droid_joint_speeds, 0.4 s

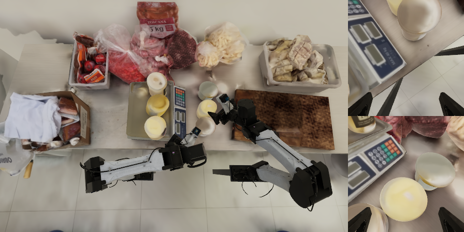R joints 23 75 38 -2 -16 -10, 321 -120 142, 58 56 -59, 67 -74 -4, 94. L joints -76 78 66 -61 -19 -37, 121 44 170, 38 -19 -91, -58 -81 -7, 95. Camera 16 89 954, 30 1 -95, 1 -100 -1

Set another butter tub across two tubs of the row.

[0.31, 0.80, 1.16, -0.83, -0.36, -0.54, 0.00, -0.17, -0.32, 0.03, -0.67, -0.22, -1.09, 0.00]
